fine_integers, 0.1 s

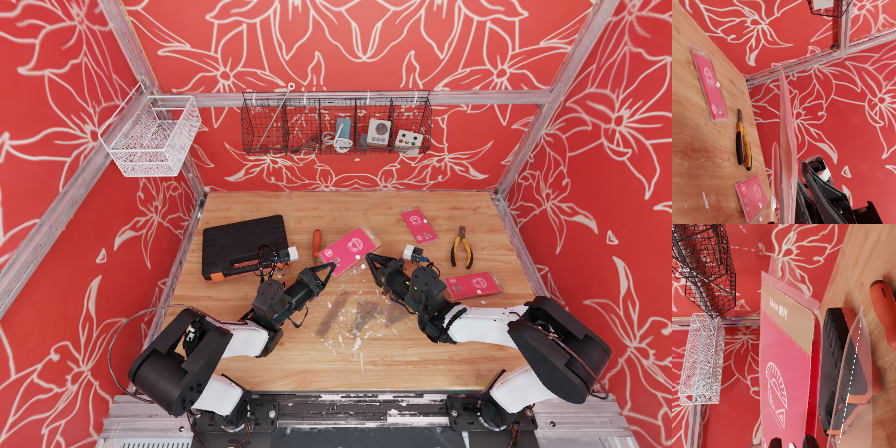R 328 -31 175, 78 62 -9, -7 -6 -100, 11. L 300 76 175, 69 -72 1, -24 -22 95, 9. Camera -133 58 875, 64 0 -77, 0 -100 -1
32796,-3119,17483,-15421,7384,-6808,1090,30028,7647,17496,15877,3485,8523,862

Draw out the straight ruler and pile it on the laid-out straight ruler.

32460,-3138,16635,-15582,7353,-6680,950,30013,7501,18078,15863,3134,8875,504
